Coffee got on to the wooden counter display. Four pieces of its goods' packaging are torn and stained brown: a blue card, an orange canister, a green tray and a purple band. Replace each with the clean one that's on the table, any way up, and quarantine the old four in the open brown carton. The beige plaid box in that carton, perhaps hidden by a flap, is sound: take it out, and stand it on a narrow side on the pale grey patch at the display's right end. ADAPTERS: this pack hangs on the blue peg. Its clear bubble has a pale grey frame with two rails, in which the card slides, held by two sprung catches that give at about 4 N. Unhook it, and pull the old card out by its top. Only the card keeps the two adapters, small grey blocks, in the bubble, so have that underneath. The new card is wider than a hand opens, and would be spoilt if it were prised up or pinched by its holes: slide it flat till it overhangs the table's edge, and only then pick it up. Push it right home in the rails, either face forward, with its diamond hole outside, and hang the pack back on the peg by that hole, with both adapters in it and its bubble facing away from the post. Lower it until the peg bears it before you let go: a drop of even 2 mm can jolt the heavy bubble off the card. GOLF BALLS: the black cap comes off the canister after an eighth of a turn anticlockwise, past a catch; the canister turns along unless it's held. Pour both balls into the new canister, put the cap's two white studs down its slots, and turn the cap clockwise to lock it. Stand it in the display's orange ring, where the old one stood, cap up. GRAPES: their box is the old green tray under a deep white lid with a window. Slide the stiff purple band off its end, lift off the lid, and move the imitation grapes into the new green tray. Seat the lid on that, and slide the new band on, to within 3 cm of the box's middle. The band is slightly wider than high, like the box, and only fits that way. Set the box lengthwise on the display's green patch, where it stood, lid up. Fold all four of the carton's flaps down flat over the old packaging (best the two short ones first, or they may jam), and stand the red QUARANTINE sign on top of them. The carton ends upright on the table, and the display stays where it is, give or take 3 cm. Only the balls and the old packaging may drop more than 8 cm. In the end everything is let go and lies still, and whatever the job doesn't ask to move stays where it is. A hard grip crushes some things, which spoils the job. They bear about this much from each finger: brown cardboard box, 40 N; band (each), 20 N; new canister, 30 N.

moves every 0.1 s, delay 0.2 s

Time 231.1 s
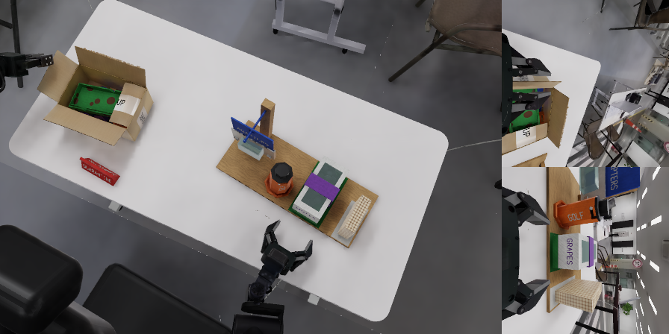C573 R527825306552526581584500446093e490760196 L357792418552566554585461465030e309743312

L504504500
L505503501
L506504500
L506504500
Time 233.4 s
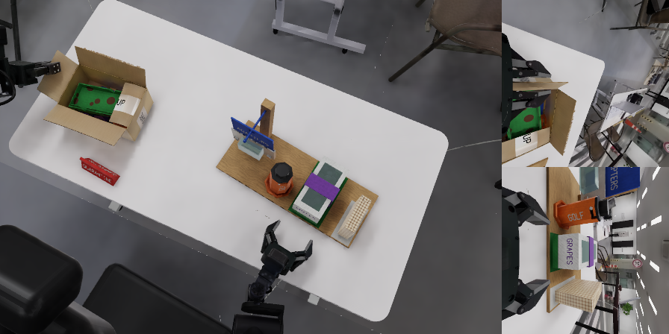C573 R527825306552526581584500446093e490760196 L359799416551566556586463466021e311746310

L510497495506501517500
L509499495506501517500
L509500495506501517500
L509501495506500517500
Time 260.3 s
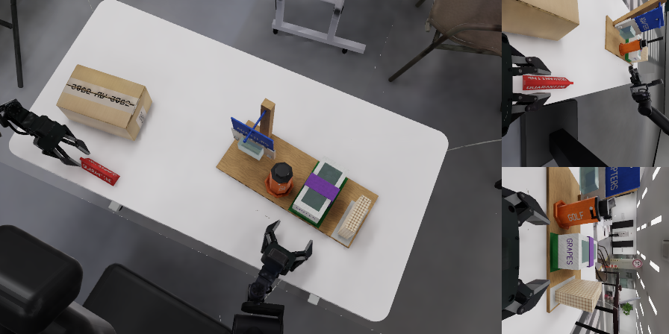C573 R527825306552526581584500446093e490760196 L380817353564567463450500414033e307738314

L506507496
L505506497
L505506497
L505507497
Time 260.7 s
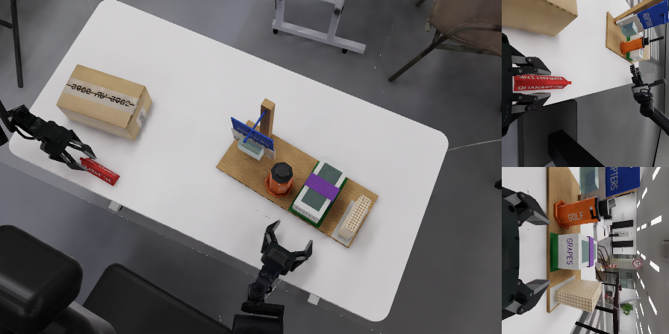C573 R527825306552526581584500446093e490760196 L383821351564567463450500414033e309741314

L505506497
L505506497
L503505498
L501503499
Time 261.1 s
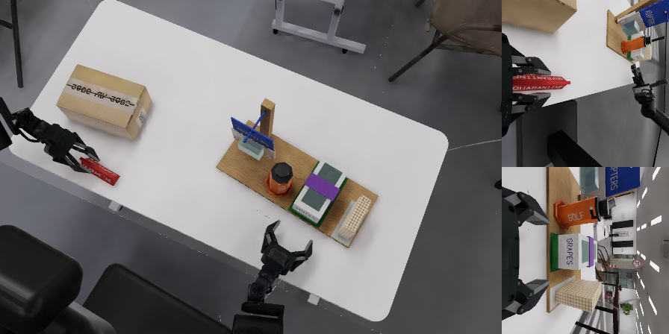C573 R527825306552526581584500446093e490760196 L385823350564567463450500414033e310742313

hold
hold
hold
L500501500500500500466
L501500500500500500466
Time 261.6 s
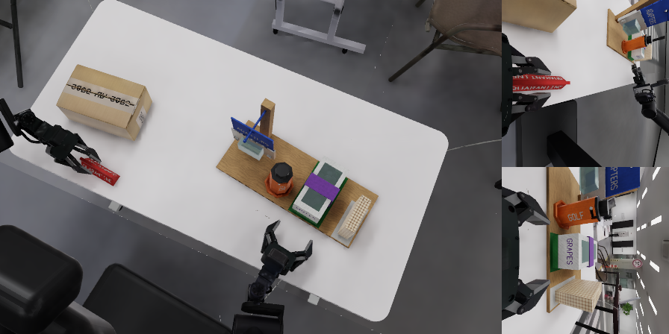C573 R527825306552526581584500446093e490760196 L385823350564567463450500413033e310742313

L501500499500500500479
L500500499500500500493
L499500500500500500493
L499500500500500500493
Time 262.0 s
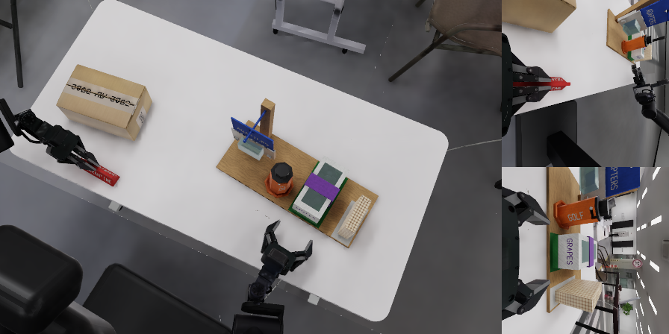C573 R527825306552526581584500446093e490760196 L386823350565567463450500413008e310742313

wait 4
L500480502500498500493
L501460504
L501452518501491500493
L502454529500484500493
L500458532500483501493
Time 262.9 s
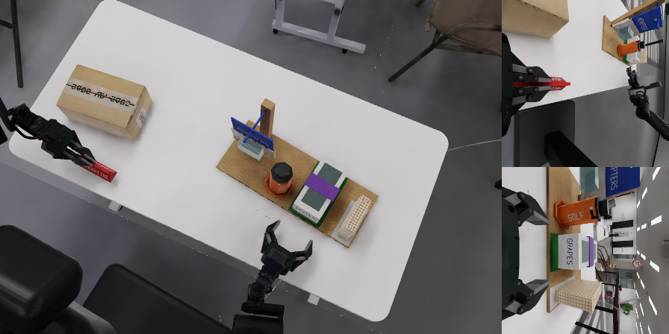C573 R527825306552526581584500446093e490760196 L386811353567566468457500410008e304734314

L501461534501482501493
L502470533501482500493
L502478531501483500493
L501488519500489500493
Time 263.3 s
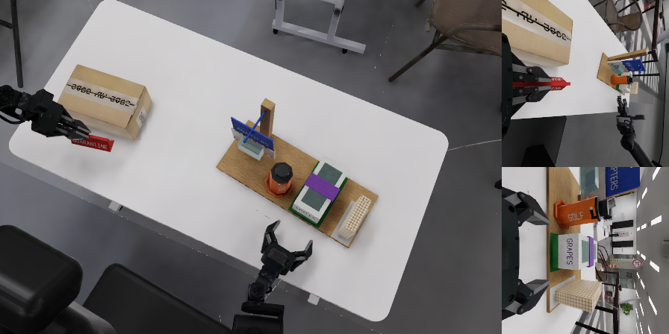C573 R527825306552526581584500446093e490760196 L387797366573567485480499402008e299723315

L502491522500488500493
L503492531500483500492
L504492535501482499493
L504496535501481499492
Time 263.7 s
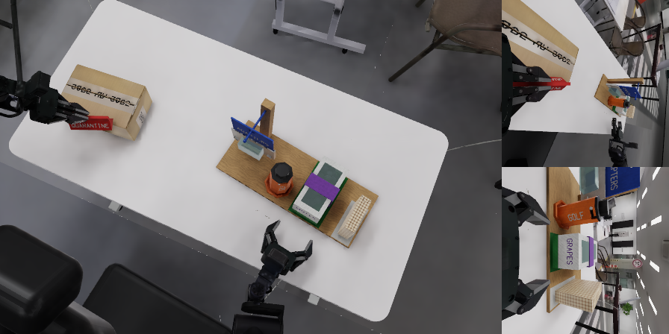C573 R527825306552526581584500446093e490760196 L387793377574568501502499400008e298720315

L503498520500489500492
L503497517500491499492
L502498523500488499492
L503499522500489500492e507514501
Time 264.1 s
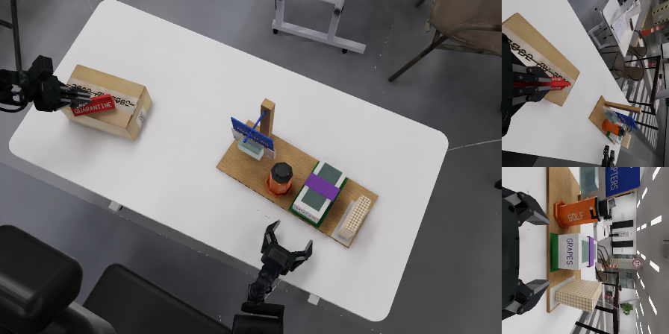C573 R527825306552526581584500446093e490760196 L388791388572567518524500403008e300723316

L503497513501494499492e505511500
L503500509501495499492
L500505509500494500492
L502505509499495500492
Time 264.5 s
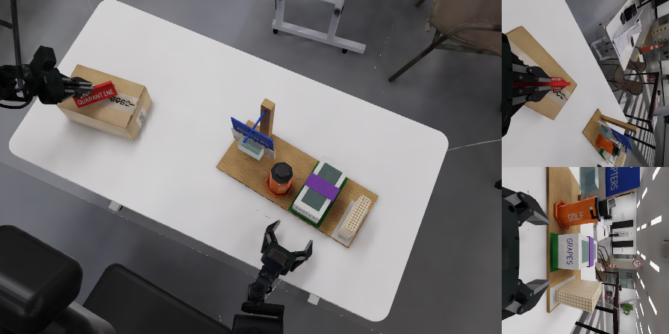C573 R527825306552526581584500446093e490760196 L388791395569567527536500407008e302727317

L501503508500496499492
L502503504
L501506501
L501507500
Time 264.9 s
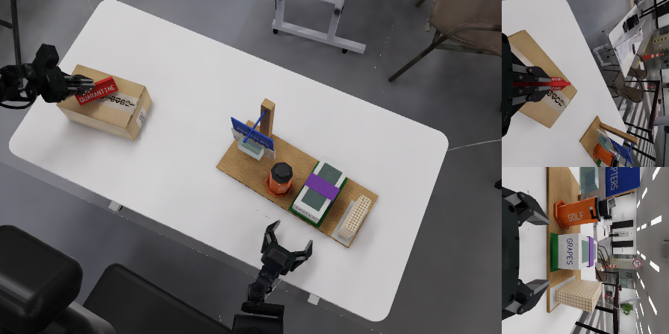C573 R527825306552526581584500446093e490760196 L388793398567567531542500409008e304729317

L500508500
L501505499
L501503499
hold
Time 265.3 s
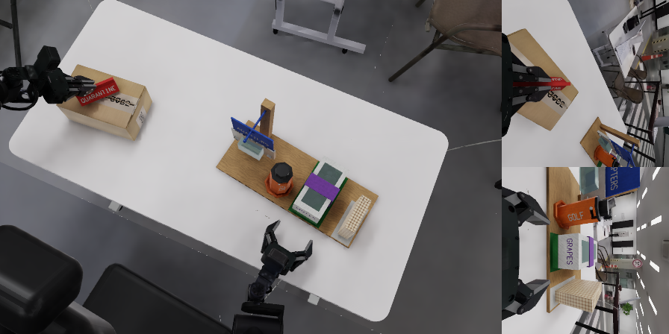C573 R527825306552526581584500446093e490760196 L388796398567567532542500409008e304731317

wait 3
L500503500
L500505500
L500504499
L500502499
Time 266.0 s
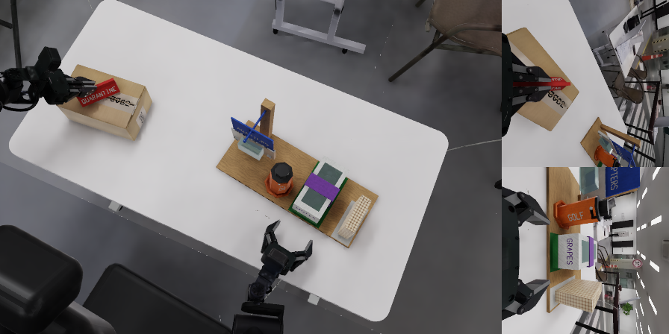C573 R527825306552526581584500446093e490760196 L388797398567567532542500409008e305731317

hold
hold
L500501500500500501540
L500501500500500501540
L501499500500500500534
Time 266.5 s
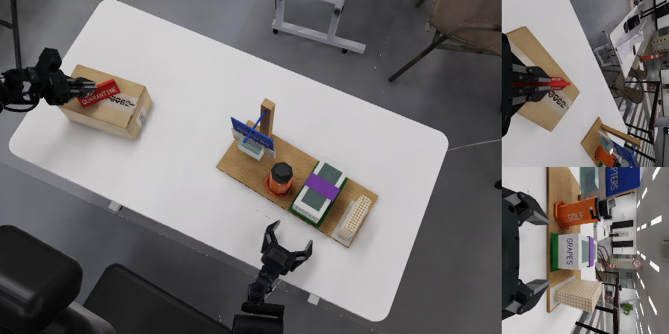C573 R527825306552526581584500446093e490760196 L388797398567567532542500409012e305732317

L500499500500500500515
L493493497
L487486494
L481481493
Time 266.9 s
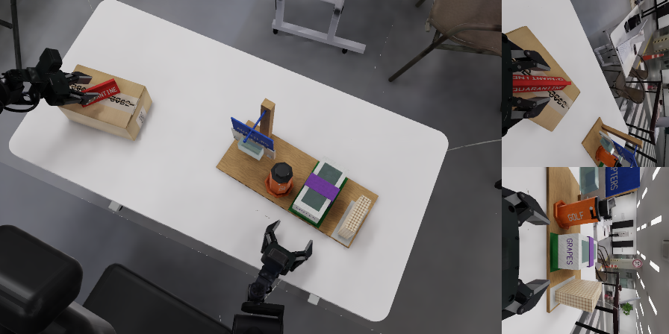C573 R527825306552526581584500446093e490760196 L388797398567567531542500409049e304730316

L480479491
L478474491
L478470491
L478468491
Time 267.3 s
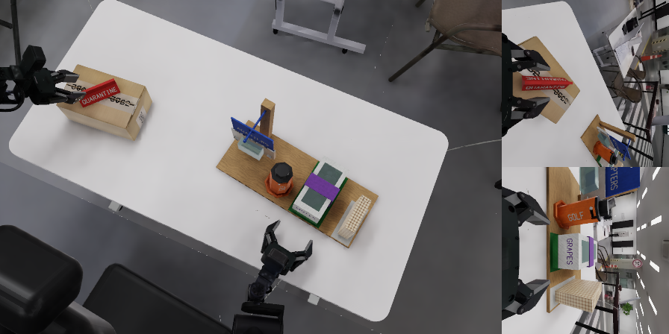C573 R527825306552526581584500446093e490760196 L381787394568566532543499410049e297715315

L478469490
L485485492
L492500496
L499503497
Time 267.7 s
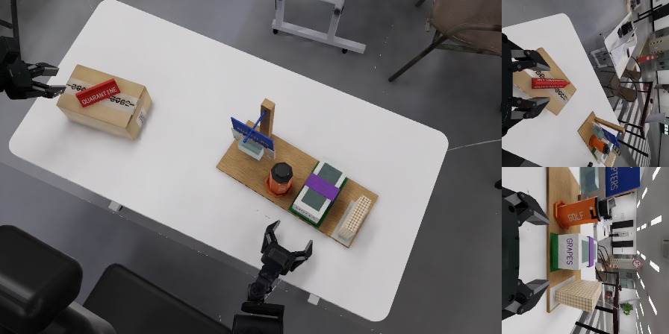C573 R527825306552526581584500446093e490760196 L374775392568566532543500410049e294696315

hold
hold
hold
hold
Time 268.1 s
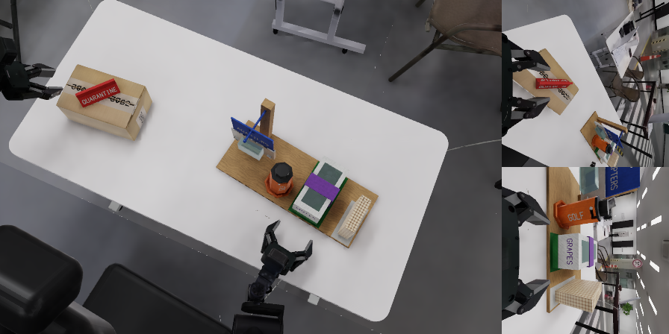C573 R527825306552526581584500446093e490760196 L373775391567567532542500409049e295693315

hold
hold
hold
hold
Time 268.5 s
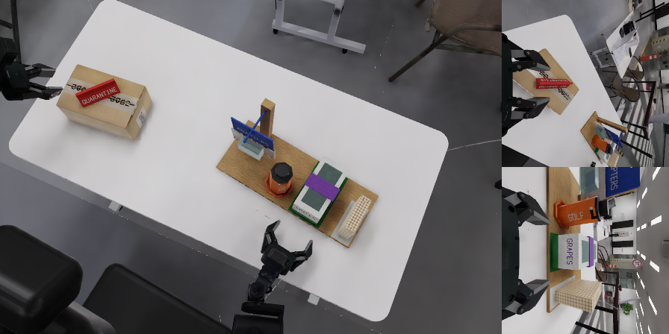C573 R527825306552526581584500446093e490760196 L373775391567567532542500409049e295692315

hold
hold
hold
hold
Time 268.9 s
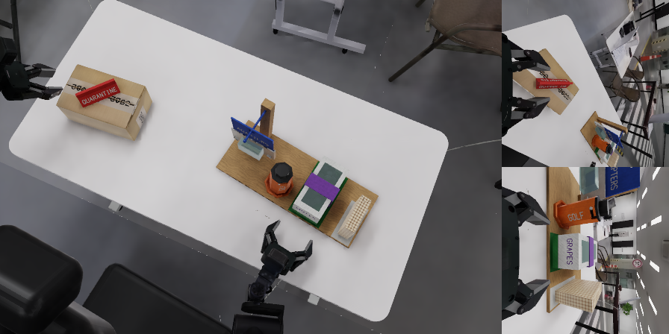C573 R527825306552526581584500446093e490760196 L373775391567567532542500409049e295692315

hold
hold
hold
hold
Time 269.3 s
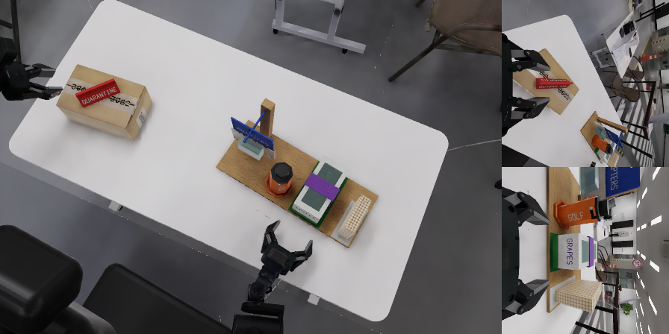C573 R527825306552526581584500446093e490760196 L373775391567567532542500409049e295692315

done
